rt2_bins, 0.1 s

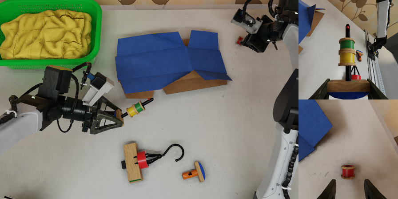R 580 -356 56, 46 30 -83, 82 -51 26, 45. L 264 64 134, -8 -94 -33, -80 -14 59, 57. Camera 14 -27 834, 40 1 -92, 0 -100 -1

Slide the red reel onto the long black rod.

0 128 128 128 128 128 128 132 128 128 128 128 128 128 211
